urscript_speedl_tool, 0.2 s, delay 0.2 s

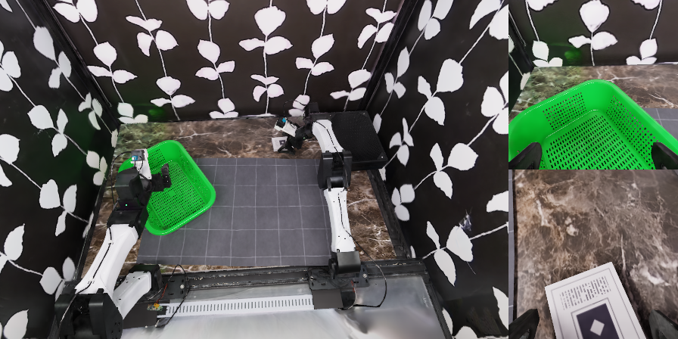R 126 955 753, -68 72 17, 26 2 97, 93. L -343 761 493, -5 36 93, 100 1 5, 93. Camera 979, 0 84 54, 100 0 0

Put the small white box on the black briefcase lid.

speedl(in_tool([-0.001, -0.001, 0.002, 0.00, 0.00, 0.00]), a=5) # right
rq_move(0) # right
speedl(in_tool([0.000, 0.000, 0.000, 0.00, 0.00, 0.00]), a=5) # left
rq_move(0) # left
